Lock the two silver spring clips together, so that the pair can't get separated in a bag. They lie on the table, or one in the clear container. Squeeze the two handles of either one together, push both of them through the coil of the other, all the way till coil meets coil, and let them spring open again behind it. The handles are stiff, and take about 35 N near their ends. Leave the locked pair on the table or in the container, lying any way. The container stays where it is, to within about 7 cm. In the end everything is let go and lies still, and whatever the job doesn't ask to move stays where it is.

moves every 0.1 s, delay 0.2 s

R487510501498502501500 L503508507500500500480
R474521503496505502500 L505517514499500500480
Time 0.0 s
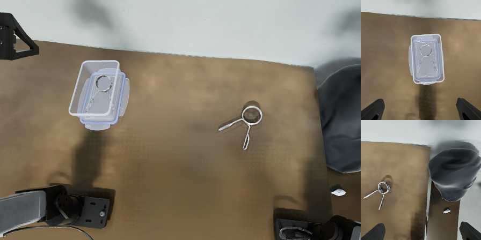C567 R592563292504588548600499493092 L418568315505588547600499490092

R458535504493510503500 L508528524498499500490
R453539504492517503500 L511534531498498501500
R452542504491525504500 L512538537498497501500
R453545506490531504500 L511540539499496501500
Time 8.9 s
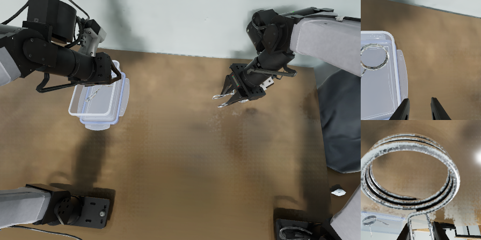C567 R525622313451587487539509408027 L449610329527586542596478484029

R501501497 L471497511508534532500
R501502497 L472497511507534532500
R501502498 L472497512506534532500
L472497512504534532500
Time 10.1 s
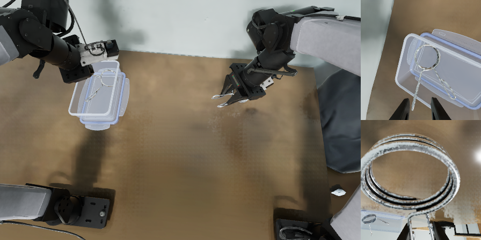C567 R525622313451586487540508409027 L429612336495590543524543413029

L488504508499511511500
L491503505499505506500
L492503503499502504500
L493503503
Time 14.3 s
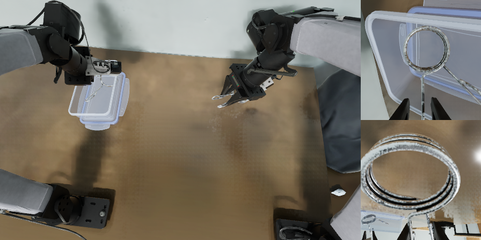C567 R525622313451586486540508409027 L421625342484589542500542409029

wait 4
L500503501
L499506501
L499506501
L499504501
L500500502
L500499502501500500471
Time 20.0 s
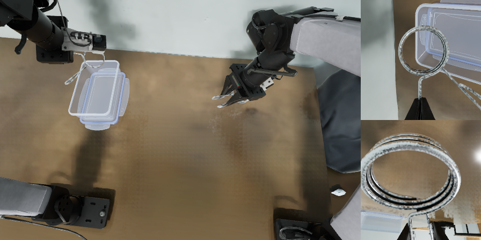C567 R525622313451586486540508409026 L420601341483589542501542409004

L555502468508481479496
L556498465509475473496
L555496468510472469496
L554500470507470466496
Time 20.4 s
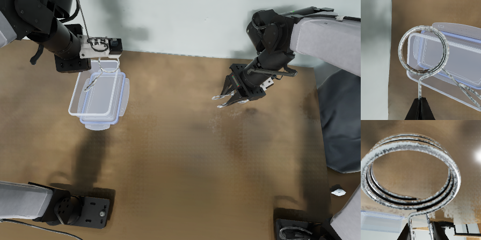C567 R525622313451586486540508409026 L434603335489590543513544411004

L553504470504470465496
L553508471501469464496
L554510471499470463496
L554519471497470463496
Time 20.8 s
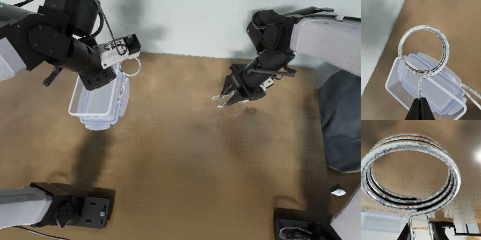C567 R525622313451586486540508409026 L450604326502588547546541421004

L555525471495470463496
L549538475495474468496
L542546480496479473496
L530548490499485480496
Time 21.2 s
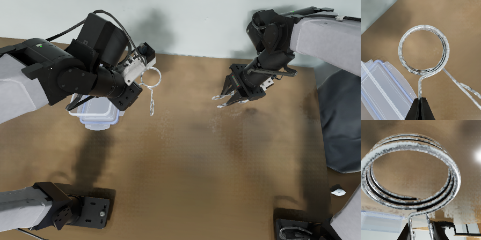C567 R525622313451586486540508409026 L466613316516588544573520434004

L523547498501490485496
L517538503503493489496
L514529504504496491496
L513519504504498492496
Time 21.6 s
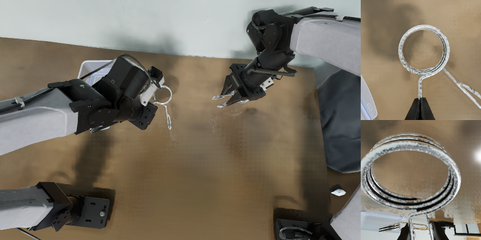C567 R525622313451586486540508409026 L472630311521588543583507445004

L510515503504499494496
L508512500503499495496
L505511498502499496496
L504508497501499496496
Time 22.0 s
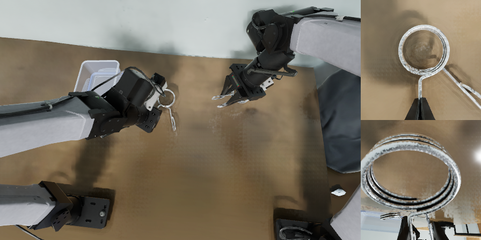C567 R525622313451586486540508409026 L474637312524586545584505446004

L503506497501499497496
L502504496
L501505495
L501505494
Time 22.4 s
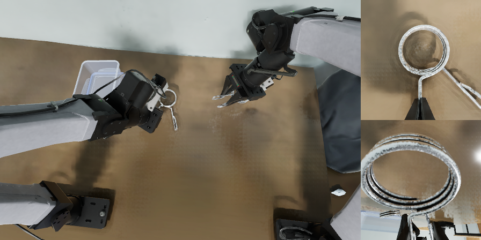C567 R525622313451586486540508409026 L475638313525585547584504447004

L501505494
L500504495
L501501498
hold
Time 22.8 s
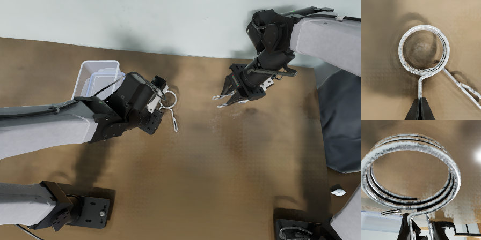C567 R525622313451586486540508409026 L475639312526585546585504447004

hold
hold
hold
hold
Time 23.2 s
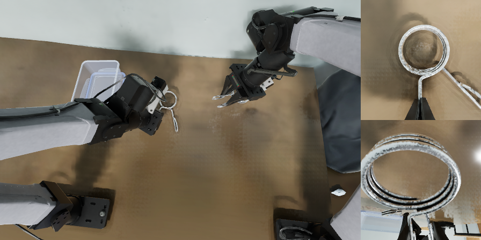C567 R525622313451586486540508409026 L476639312526584547585503447004

L500500499500500500532
L500499500500500500532
L499500499500500500521
hold
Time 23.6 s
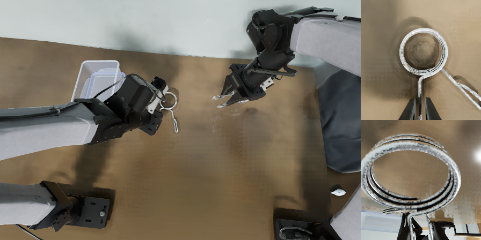C567 R525622313451586486540508409026 L476639312526584547585503447024

hold
hold
L499490500
L499481500
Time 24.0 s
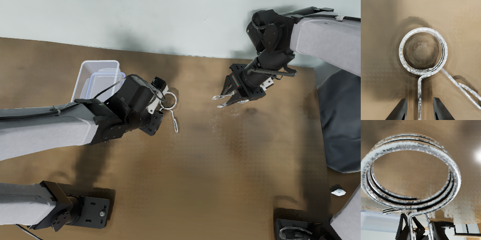C567 R525622313451586486540508409026 L476639312526584547585503447034

L501469501498498501532
L503459504497495501532
L508459508493487503540
L508467507489481504526
L506481507485477507513
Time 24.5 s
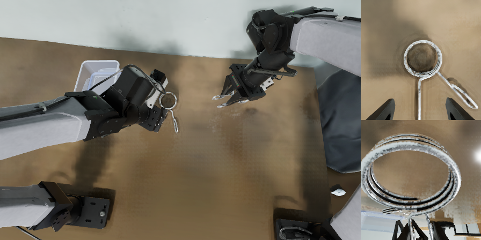C567 R525622313451586486540508409026 L478631313527584547586501449072

L502497506483475510500
L499507504483476511500
L500507504485479510500
L496505502490485509500
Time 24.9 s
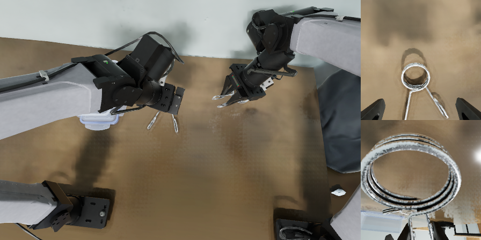C567 R525622313451586486540508409026 L484622319519588543594496466091

L492504499493490507500
L489504495495495507500
L491503496496497506500
L493502499498498506500
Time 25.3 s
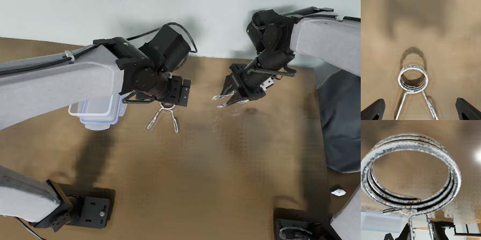C567 R525622313451586486540508409026 L485623320511592538598497480091

L494502500498498505500
L495502500499499504500
L496502499499500503500
L498501499
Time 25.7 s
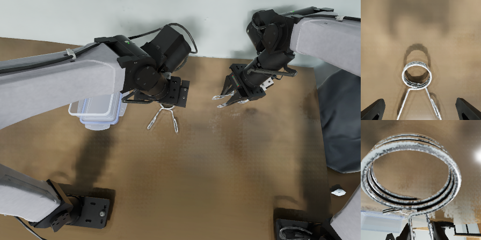C567 R525622313451586486540508409026 L484623319507593536598499482091

hold
hold
hold
hold
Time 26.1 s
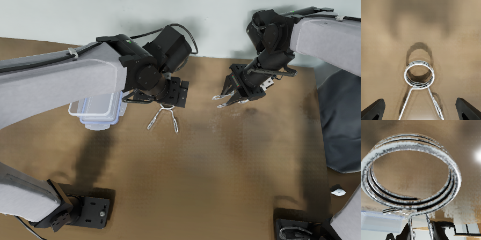C567 R525622313451586486540508409026 L483624319505593536598501482091

L500506503
L500512505
L500521508
L500528511
L500531512
L498532511
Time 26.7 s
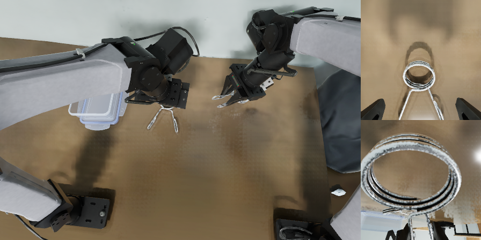C567 R525622313451586486540508409026 L483627319504594535598502482091

L498528510
L498523508
L499518506
L498514505
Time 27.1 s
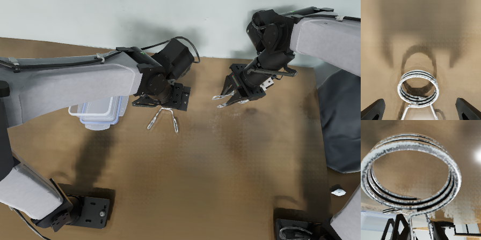C567 R525622313451586486540508409026 L484635322503594534598503482091

L497511503
L496510502
L495509501
L495509501
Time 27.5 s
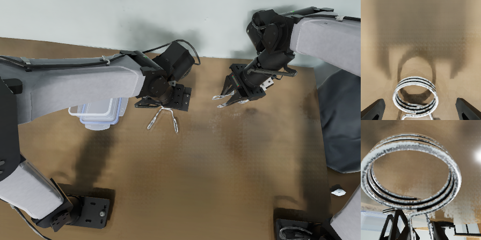C567 R525622313451586486540508409026 L484637323505593535598502482091

L494509500
L494509500
L496507500
L500503501
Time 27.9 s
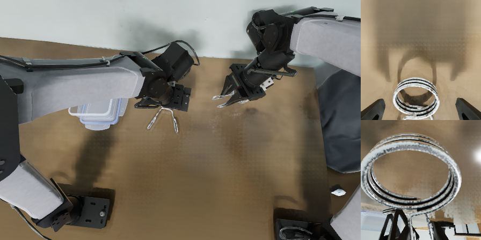C567 R525622313451586486540508409026 L484638323505593536598502482091

L502501500
hold
hold
hold
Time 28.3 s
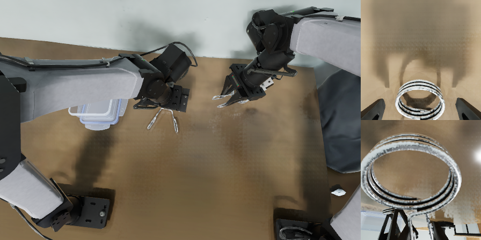C567 R525622313451586486540508409026 L483639323505593536598502481091

hold
hold
L500501502
L500501504
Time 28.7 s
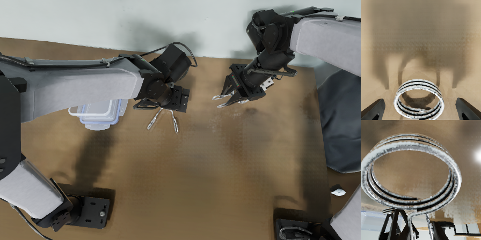C567 R525622313451586486540508409026 L483639323506593535598501481091

L500501504500499500460
L501499504500499500460
L503497503501499500460
L503497503501499500460
L503497503501499500460
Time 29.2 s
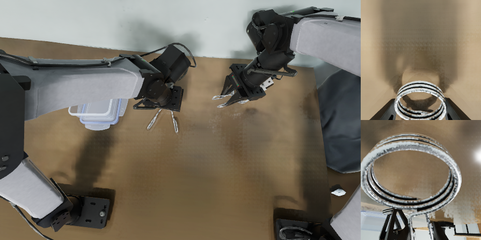C567 R525622313451586486540508409026 L483640323505594535598502481059

L503497503501499500460
L503497503
L502497503
L501497503
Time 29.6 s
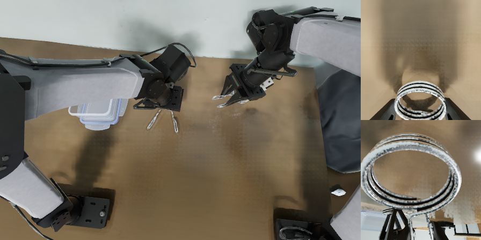C567 R525622313451586486540508409026 L483640323505594535598502481059

L501497502
L501497502
L500497502
L499497502
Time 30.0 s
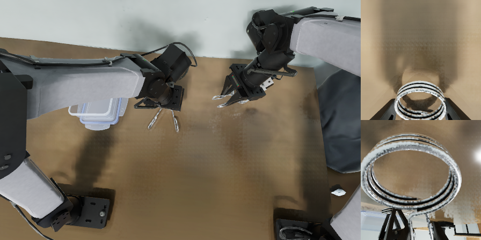C567 R525622313451586486540508409026 L483640324505594535598502481059

L499498501
hold
hold
hold
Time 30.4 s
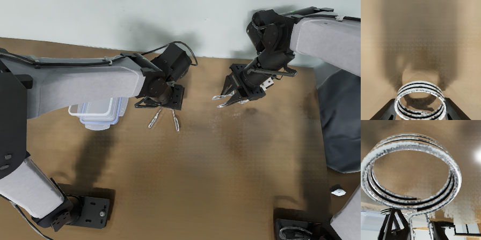C567 R525622313451586486540508409026 L483640324505593535598502482059

R496495502 L502485496499498495490
R493491504 L506471493499497489490
R490487505496503504490 L512459490498493478490
R488484506492505508490 L517447487498491467490
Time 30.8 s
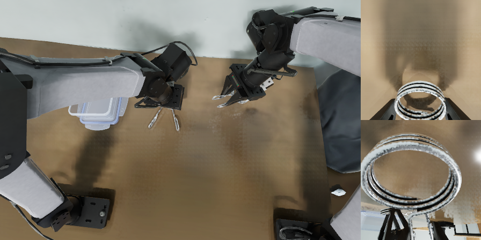C567 R525622313451586486540508409026 L483640324505594535599501483059

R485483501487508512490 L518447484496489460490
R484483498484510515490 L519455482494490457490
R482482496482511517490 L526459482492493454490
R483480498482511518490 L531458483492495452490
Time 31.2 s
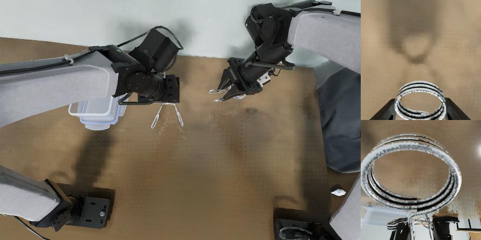C567 R522619315446583485536507407026 L485626321524591535597477494059

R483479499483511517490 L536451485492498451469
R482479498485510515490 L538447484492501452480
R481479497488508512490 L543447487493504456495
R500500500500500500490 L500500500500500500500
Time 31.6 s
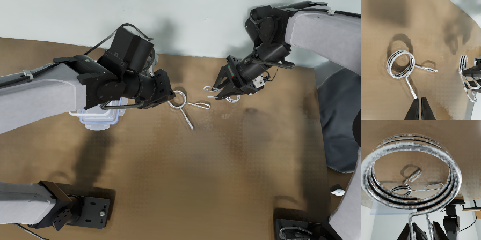C567 R517617315434573480528499404026 L492618316554578531581441508002

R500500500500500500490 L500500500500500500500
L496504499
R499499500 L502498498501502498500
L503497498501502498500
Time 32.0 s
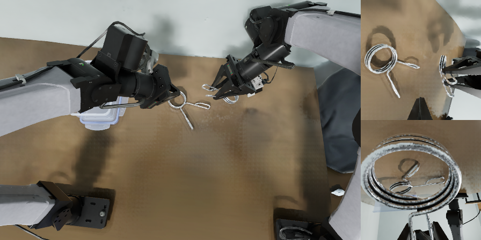C567 R516616315432570480525496403026 L495614315562572530572432514000

L503497498501502498500
R506497499 L500499501498499503540
R513496498 L497501505495496509540
R523495496 L498504508491492517540
R533494494 L499509508489489523539
R537492491 L499516503487488529531
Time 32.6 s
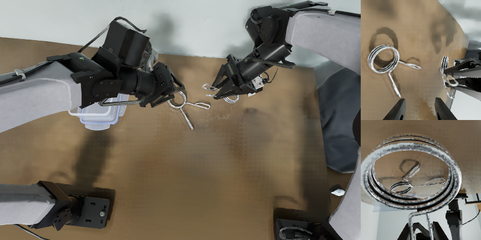C567 R517616316432570480525497403026 L495613317558576530575436518042

R537489488 L495521498487487534512
R533487486 L491523497489486537500
R530486485 L487522495491486539500
R521486486 L484522494494487540500
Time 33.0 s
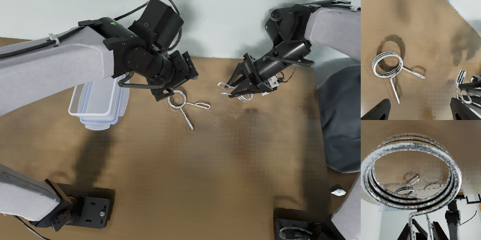C567 R528616317431570481523497403026 L498615322534590527585458531077

R514486487 L482521494496489541500
R507486488 L479521492498491538500
R504486489 L478520492499493536500
R504486491 L476513491499495526500
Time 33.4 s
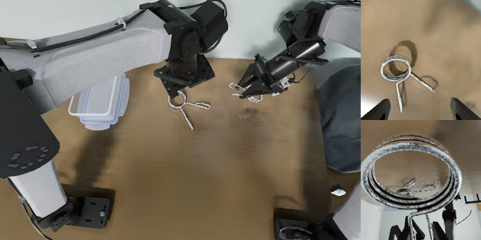C567 R534616315431570480524497403026 L499620324501597526590488541077

R504486491 L479506492499497518500
R504486492 L480501492499498511500
R504486492 L486500494499499508500
R503487493 L490501494499500506500
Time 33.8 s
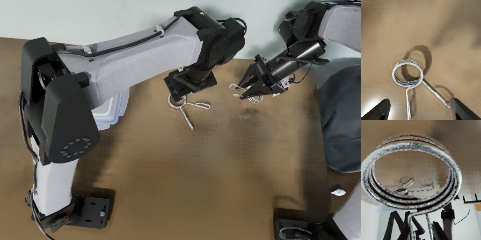C567 R535616315431570479525496403026 L496624323479594526589507545077

R502490495 L491501494499500506500
R500495497 L493502494499501505500
L495502495499501503500
R500502499 L497502496
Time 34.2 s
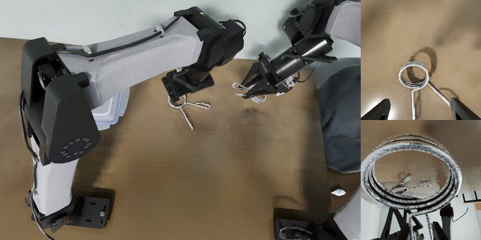C567 R536612313431570480525496403026 L493623322476593526588510546077

R500502500 L498503498
R500502500 L498503498
R499502501 L498502498
R500502501 L498502498
hold
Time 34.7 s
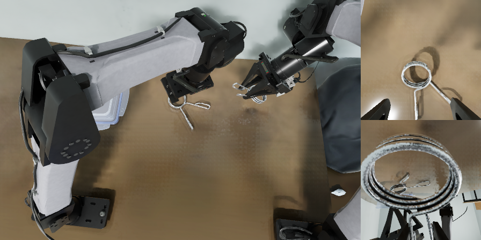C567 R536612313431570479525496403026 L493623322474593526588512546077

hold
hold
L501498501
L501499501
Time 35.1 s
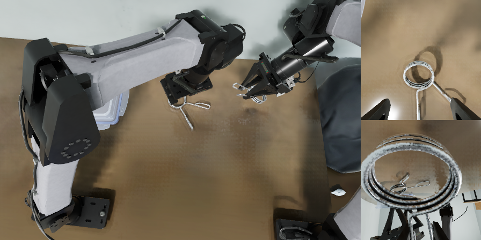C567 R536612313431570479525496403026 L492624321473593525588513545077

L501499501
L501499501
L501498501
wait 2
L501499501
hold
L498504503500499500500
L494510505
L491519508499498501500
L490526510499497500500
L492527513500497499500
L494531512
L499529509
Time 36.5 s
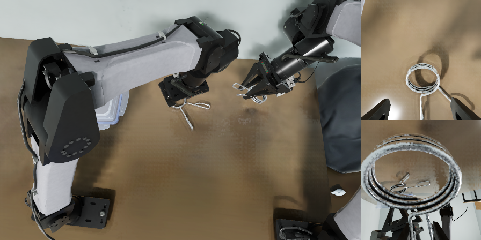C567 R536612313431570479525496403026 L489628321471593523587516546077

L502528507
L502525506
L501524506
L500520505
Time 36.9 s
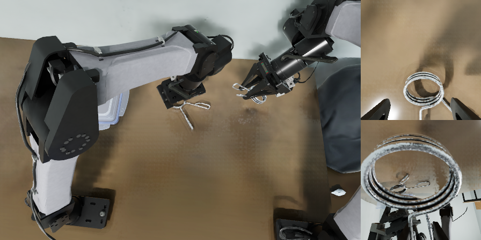C567 R536613313431569479525495403026 L488633322472593524587514547077

L500517504
L499515504
L499515503
L498515503
